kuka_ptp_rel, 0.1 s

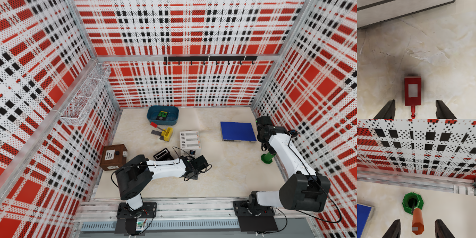R joints -6 77 66 -64 45 70, 252 -446 200, 13 -72 -68, -99 -16 -1, 38. L joints -64 97 57 -36 -15 -49, 183 21 41, 34 -9 -94, -23 -97 1, 44. Camera -138 87 896, 65 -1 -76, -1 -100 0

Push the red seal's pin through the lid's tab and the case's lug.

R: GRIP(38.8)
L: PTP_REL {A1 0.02, A2 0.76, A3 -0.37, A4 0.65, A5 -0.11, A6 -0.30}
L: GRIP(44.5)
